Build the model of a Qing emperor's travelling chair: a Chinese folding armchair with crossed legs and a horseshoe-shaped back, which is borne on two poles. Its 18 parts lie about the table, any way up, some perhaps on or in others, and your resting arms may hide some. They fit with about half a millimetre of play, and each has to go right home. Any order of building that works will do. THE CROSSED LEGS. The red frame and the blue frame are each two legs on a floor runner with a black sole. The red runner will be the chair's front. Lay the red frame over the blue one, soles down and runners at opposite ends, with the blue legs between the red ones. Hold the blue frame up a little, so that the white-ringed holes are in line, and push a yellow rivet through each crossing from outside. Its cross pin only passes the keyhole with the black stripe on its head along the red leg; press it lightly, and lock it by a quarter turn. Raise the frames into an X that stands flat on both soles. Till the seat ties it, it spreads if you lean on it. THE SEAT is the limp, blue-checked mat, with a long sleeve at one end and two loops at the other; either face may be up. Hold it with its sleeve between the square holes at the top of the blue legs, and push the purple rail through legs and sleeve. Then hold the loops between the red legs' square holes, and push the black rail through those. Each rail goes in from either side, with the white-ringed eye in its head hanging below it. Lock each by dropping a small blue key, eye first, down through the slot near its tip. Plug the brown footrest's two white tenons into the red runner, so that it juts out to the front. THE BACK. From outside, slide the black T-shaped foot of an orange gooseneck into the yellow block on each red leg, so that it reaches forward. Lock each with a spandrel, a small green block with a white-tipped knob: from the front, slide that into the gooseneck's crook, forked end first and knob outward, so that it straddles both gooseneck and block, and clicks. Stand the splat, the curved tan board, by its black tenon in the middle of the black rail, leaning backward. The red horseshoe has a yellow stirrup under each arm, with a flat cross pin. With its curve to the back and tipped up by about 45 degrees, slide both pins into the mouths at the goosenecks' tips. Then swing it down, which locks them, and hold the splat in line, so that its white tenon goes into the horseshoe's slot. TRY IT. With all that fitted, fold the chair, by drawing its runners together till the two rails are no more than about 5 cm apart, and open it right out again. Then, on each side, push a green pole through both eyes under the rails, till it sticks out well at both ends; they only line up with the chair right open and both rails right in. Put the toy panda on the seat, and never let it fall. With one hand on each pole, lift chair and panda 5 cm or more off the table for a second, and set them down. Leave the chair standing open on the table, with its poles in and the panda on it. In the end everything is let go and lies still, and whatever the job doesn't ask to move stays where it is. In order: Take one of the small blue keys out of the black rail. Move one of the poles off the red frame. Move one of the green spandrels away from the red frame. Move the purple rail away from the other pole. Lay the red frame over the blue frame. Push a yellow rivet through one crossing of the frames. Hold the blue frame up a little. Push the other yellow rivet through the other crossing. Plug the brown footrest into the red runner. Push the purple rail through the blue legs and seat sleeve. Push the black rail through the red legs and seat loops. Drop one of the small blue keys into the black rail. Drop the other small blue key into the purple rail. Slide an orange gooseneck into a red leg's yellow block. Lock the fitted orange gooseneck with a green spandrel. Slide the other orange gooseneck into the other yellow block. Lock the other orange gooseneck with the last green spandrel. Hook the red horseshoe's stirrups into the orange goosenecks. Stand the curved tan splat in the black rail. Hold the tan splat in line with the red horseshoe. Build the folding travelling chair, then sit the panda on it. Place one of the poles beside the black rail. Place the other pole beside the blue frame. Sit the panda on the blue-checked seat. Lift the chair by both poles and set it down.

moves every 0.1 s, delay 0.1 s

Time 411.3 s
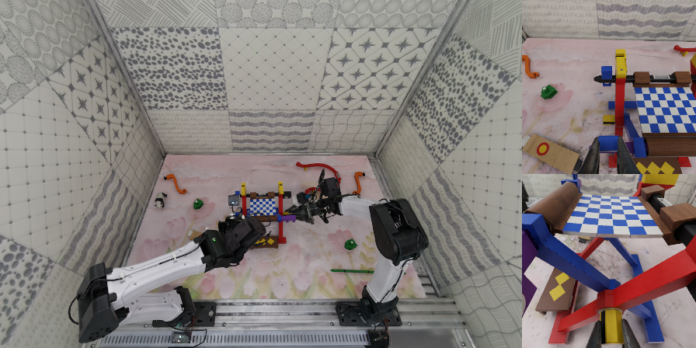C551 R525693358406534496494496600018 L480666343496552585600500504016

L501505499
L501503499
L501503499
L500502500
L500503500
L500502499
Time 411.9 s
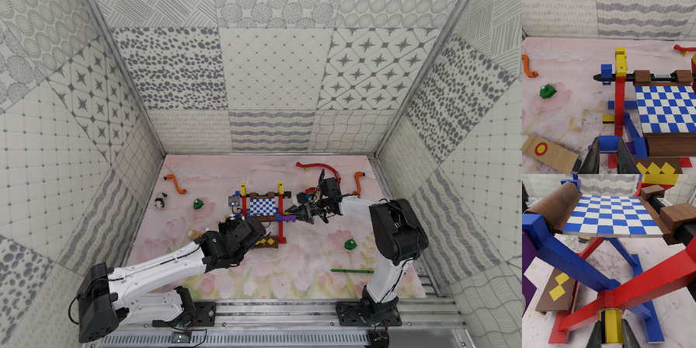C551 R525693358406534496494496600018 L480667343496552585600500504016

L501502499
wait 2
L500504499
L500507499500500500490
L500510499
L500510499
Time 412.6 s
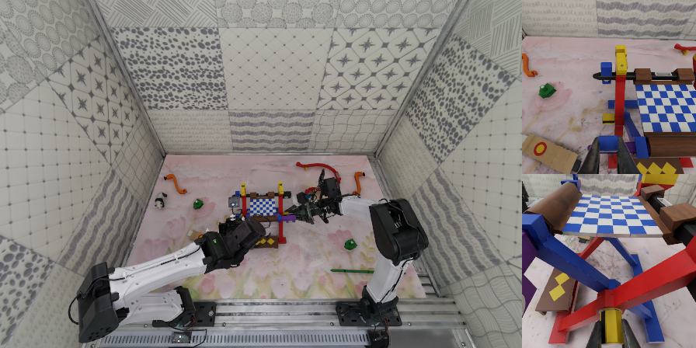C551 R525693358406534496494496600018 L480669343496552585600500504016

L500506499
L500502500
hold
hold
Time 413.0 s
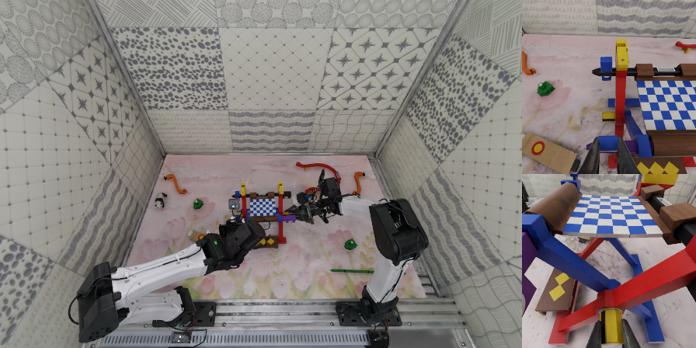C551 R525693358406534496494496600018 L480671343496552585600500504016

hold
L500500500501499500514
L500500500501499500512
L500500500501499500510
L500498500
L500497500
